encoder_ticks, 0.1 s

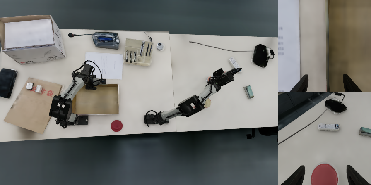R joints -56 112 91 -10 0 0, 326 -786 203, 49 -70 -52, -82 -57 0, 72. L joints -20 95 58 -47 18 69, 266 161 50, -1 -33 -95, -100 -1 1, 61. Camera 9 8 1331, 15 -14 -98, -1 -99 14
1412,3324,3078,1939,2046,2047,72,1825,3133,2707,1518,2257,2830,61

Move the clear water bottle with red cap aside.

1409,3324,3068,1962,2037,2045,72,1826,3133,2695,1538,2256,2830,60
